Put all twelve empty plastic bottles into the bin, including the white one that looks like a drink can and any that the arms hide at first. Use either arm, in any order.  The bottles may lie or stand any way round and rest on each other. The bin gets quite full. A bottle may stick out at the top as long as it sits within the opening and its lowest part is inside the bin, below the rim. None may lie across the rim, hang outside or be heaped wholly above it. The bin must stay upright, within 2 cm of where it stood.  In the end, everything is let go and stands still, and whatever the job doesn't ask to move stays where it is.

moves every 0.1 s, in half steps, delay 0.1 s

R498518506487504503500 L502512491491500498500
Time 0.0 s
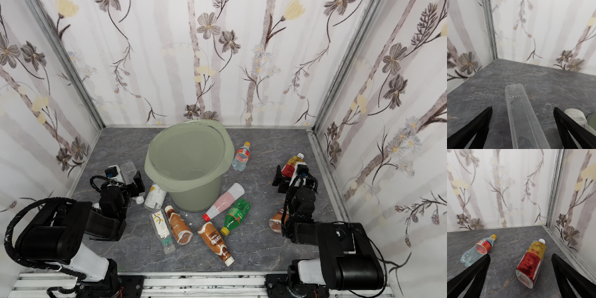C550 R570674377507502600600505493090 L406691377483522596598489519090

R495536512476506503500 L504524483481500495500
R484544523465508507500 L510524469474500494486
R476538532460510511500 L513520459469498490486
R464534540454512514500 L518518450466498487493
R460534542450514513500 L519524446462498486500
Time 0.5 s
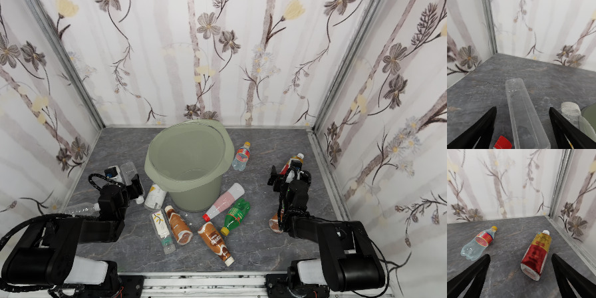C550 R564680383508524597599508490090 L409691371486533593597487520077

R455540541444514513500 L518526442460498485500
R454554540440514512500 L519524443462496483500
R454562537436516511500 L522516440463496482500
R452562533436516511500 L526510438461496481500
R452554533437518510500 L524508431460494479500
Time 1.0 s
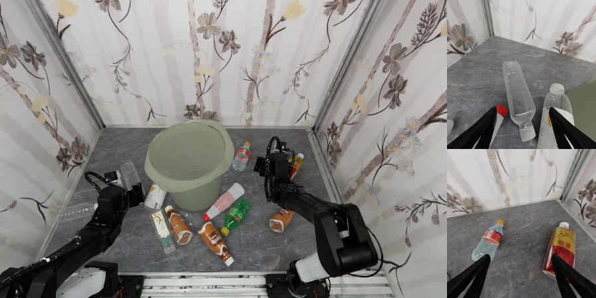C550 R552684395508550586598512484090 L413692361491549586596481522077

R453550528438518508500 L526508425458494478500
R453548525438520505500 L530510415454494474500
R452548520438520503500 L533510408451492472500
R453544515440520500500 L540508400446492468500
R454542508443518496500 L546508390443492465500
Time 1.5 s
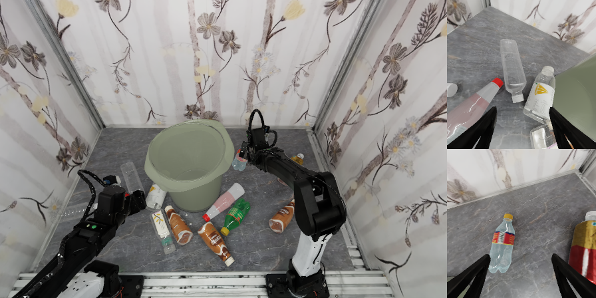C550 R539689408510575566595512473090 L421689349499568573591471528077

R458536504447516495500 L551504381440490463500
R457532501453516494500 L554500373437490460500
R462528499461512493500 L553496380441492464500
R465524494467510493500 L549492389446494468500
R475520489477506494500 L538494414457496477500
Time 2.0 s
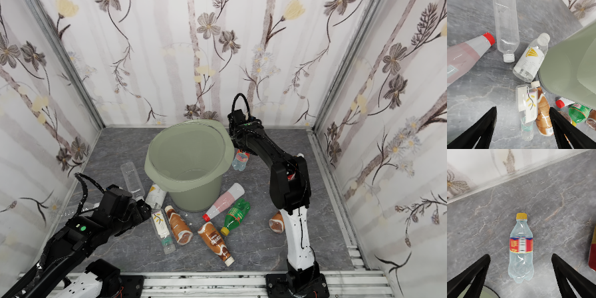C550 R527691417513586549593506464090 L434687329519585549583460539077

R482514493484504494500 L528492435469498484500
R493512486487504494500 L513494459479498490500
R499510486488502495500 L505496473487498497500
R504512483490502494500 L499494486491498498500
R504512483491502495500 L499492489
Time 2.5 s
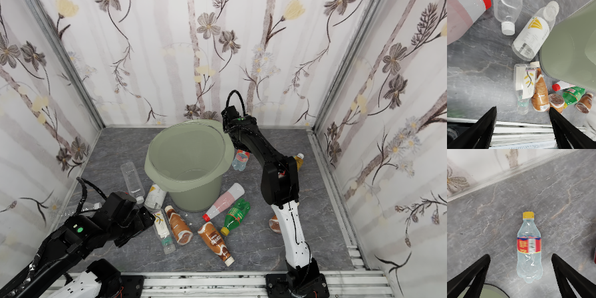C550 R525692417514588546593504463090 L437687323523589540580459544077

R502512486493500496500 L499492492
R502510488494500495500 L499492492
R502510488494500495500 L498494496
R501508493 L498496496
R501504496
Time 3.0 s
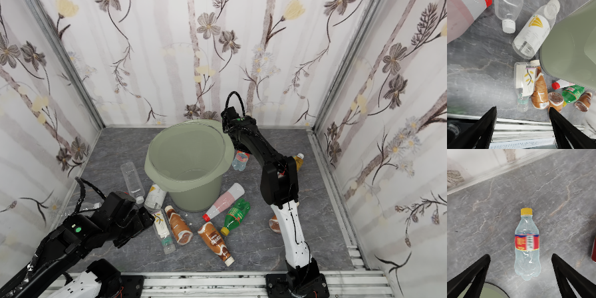C550 R525693416515589543593502463090 L437685322524589539580459544077

R503498500
R504496501
R503496503
R503496503
hold
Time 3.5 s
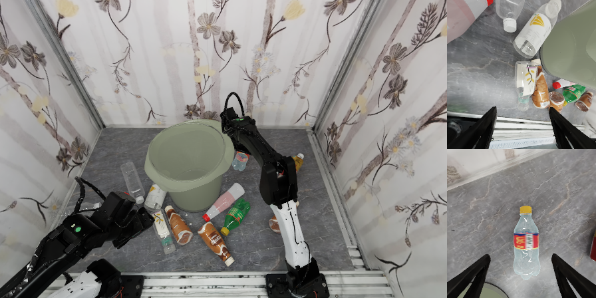C550 R525693415516589542593501463090 L437685322523589539580460544077

hold
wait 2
L511502509499514492500
L523502516496526483500
L522512542493530474500
L523518563494532466500
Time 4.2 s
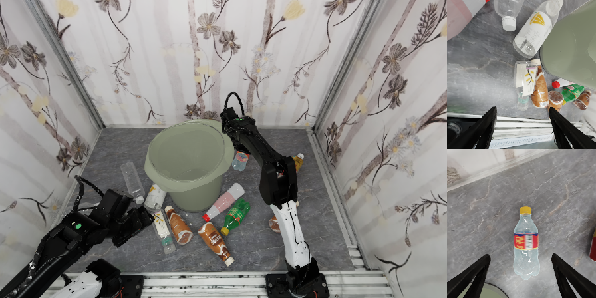C550 R525693415516589543593501462090 L436687324528590534580458544077

L518538581497524469500
L518554588501520474500
L534568568505516481500
L544576547506510487500
L545568524508508491500
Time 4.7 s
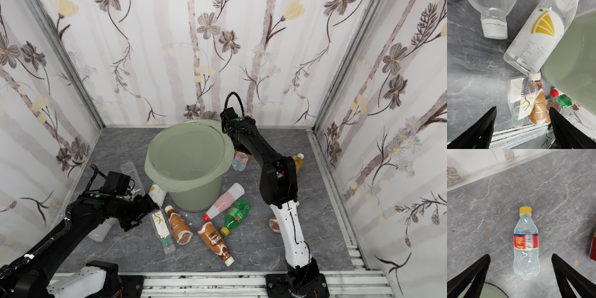C550 R525693415516589543593501462090 L439701337541588523576453544077

L541560516505506494500
L530548507502504494500
L521540500500502497500
L511526496
L507516495
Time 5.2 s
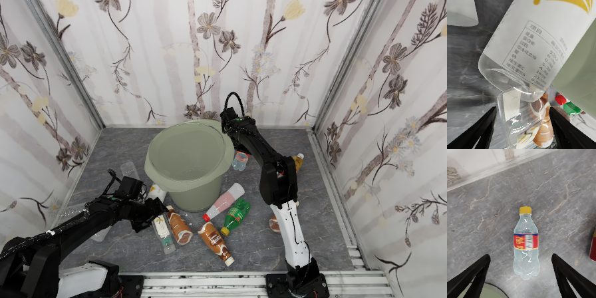C550 R525693415516589543593501462090 L444708339543588522577452542077

L501514493498500499460
L501514490498502499460
L499514489497502500460
L499514489497502500460
L499514489497502500460
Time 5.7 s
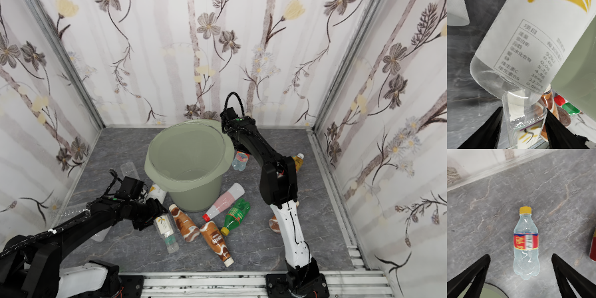C550 R525693415516589543593501462090 L444708339544587523576450542058

L497514487497502500460
L495514488
L493512489
L492512488495500506490
L492512488495500506490
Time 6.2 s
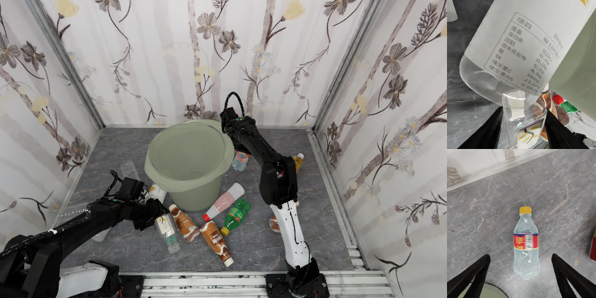C550 R525693415516589543593501462090 L445708339546586523575449541058

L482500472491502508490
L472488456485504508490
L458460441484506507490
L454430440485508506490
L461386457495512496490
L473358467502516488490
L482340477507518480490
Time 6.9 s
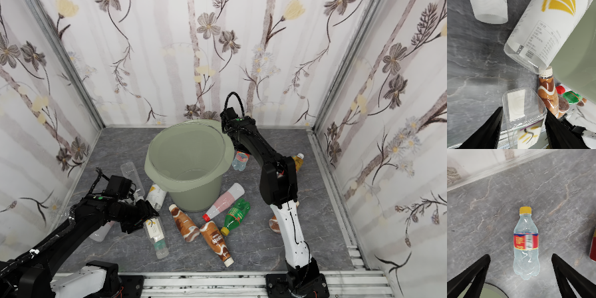C550 R525693415516589543593501462090 L436695334544588520577452542041

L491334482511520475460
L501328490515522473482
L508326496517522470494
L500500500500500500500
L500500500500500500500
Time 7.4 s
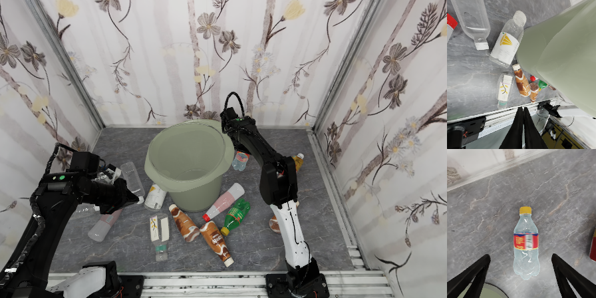C550 R525693415516589543593501462090 L433669337553580526574441532000

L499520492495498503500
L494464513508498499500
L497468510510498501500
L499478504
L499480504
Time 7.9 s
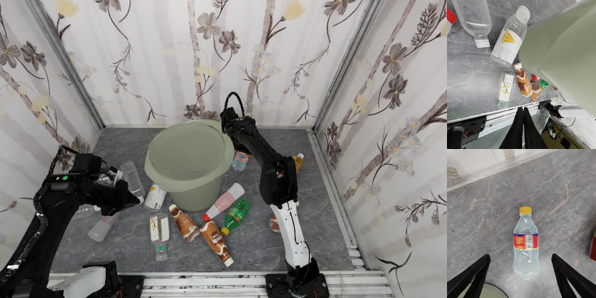C550 R525693415516589543593501462090 L433671337553581525574442533000

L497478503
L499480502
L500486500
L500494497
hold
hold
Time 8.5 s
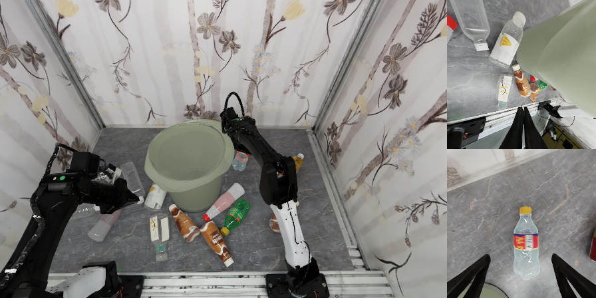C550 R525693415516589543593501462090 L433669337553581527574441531000

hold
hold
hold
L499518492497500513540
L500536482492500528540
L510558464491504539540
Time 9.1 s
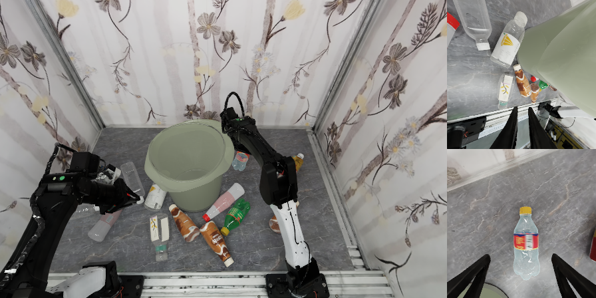C550 R525693415516589543593501462090 L434670335548584526578446531042

L520578451485508545538
L524592450485510545531
L527594455487510544513
L532598465490510536500
L539598470494512529500
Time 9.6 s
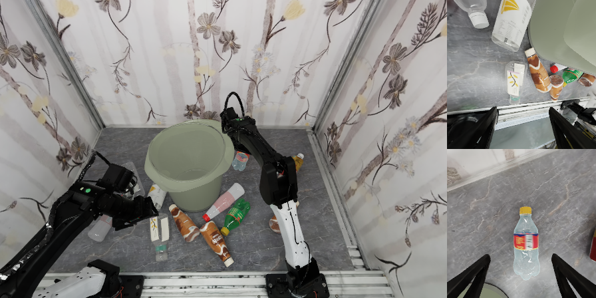C550 R525693415516589543593501462090 L442683324530595512592468521076

L533604489497506519500
L529606503501502511500
L517598511502498507500
L512586510503498505500
L507566504502498504500
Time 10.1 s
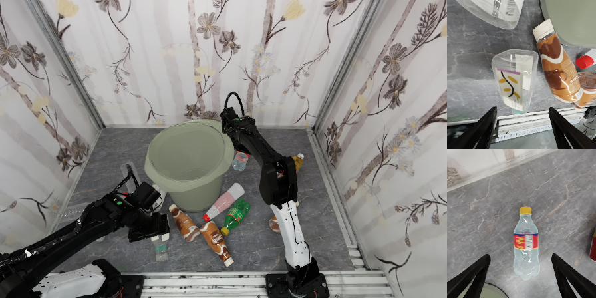C550 R525693415516589543593501462090 L447701320523597505596477517076

L501552498500500506500
L498536499
L495526496
L494522495500498506460
L492520494498498506460
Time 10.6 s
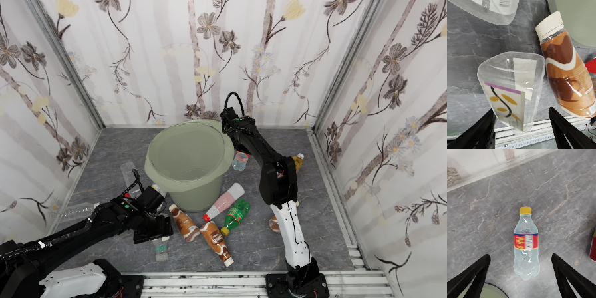C550 R525693415516589543593501462090 L448705321523597506596476517059

L491520492498500506460
L489520491498500506460
L489520491498500506460
L489518491498500506460
L491518492498500506490
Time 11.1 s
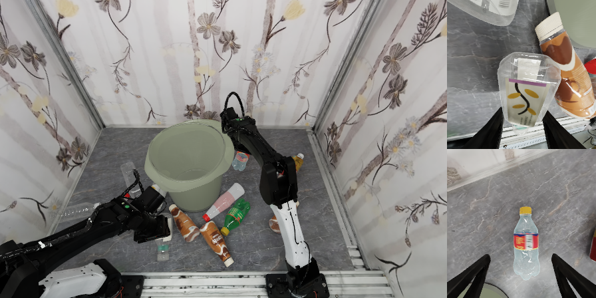C550 R525693415516589543593501462090 L448706321523597507596476517053

L489518491498500506490
L489518491498500506490
L489518491498500506490
L478500479492500509490
L466480466487502512490
L456442463486502514490
L455402467487502512490
L462360489500498503490
L463344495507494498490
L463338500512490495490
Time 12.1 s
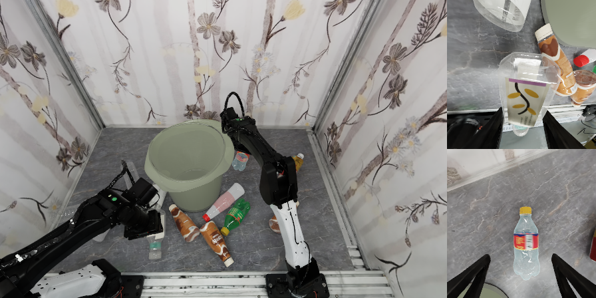C550 R525693415516589543593501462090 L443686321522597508595477519053

L469336506518488491490
L479338519520486488490
L486340530524486487490
L497346547527484483490
L508350559528484482490
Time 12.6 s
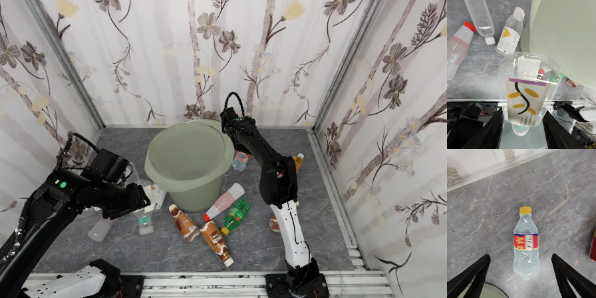C550 R525693415516589543593501462090 L440651329529591531590463524053

L521360575527486481490
L532364587528486482490
L545376605531486482490
L556384620534488484490
L565412622535490490490
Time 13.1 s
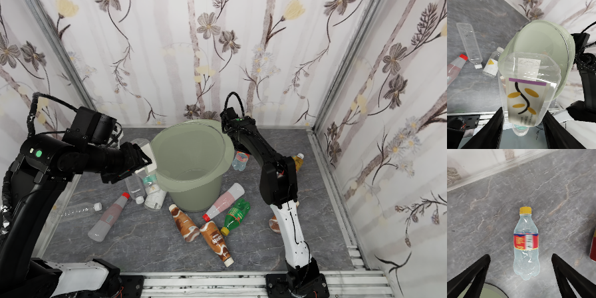C550 R525693415516589543593501462090 L447626348534580549583450524053

L570430624536494494490
L563462600530496499490
L554474579524498499490
L533476548520498498490
L517468530518498497490
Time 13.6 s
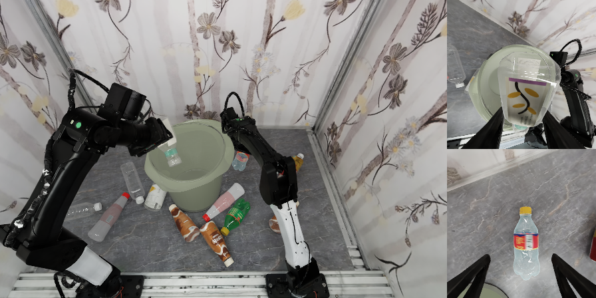C550 R525693415516589543593501462090 L459624364533577555584450520053

L505464519518498494490
L503464515515498494490
L504466514515500494490
L504466514514500493490
L504474511512500495490
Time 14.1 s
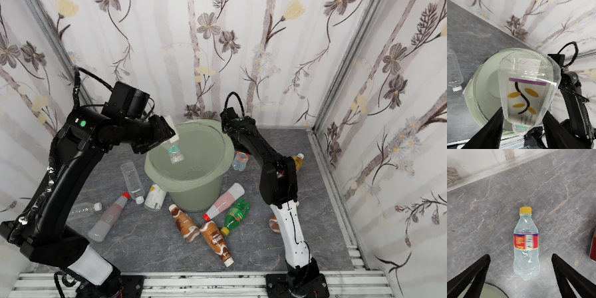C550 R525693415516589543593501462090 L459622366533574558583448518053

L502482510508500496490
L502490504
L499494502
hold
hold
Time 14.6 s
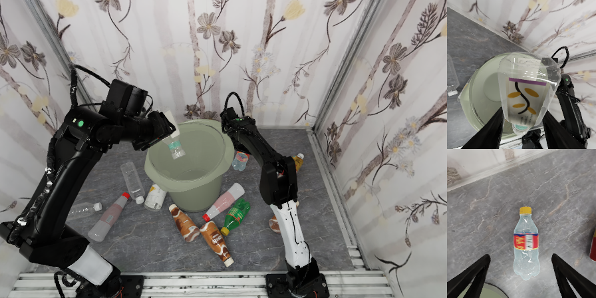C550 R525693415516589543593501462090 L460620367535571561582446516053

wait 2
L507508516508502506490
L516518534515502513490
L525554542512506529490
L535584540506510539490
L541600526497514544490
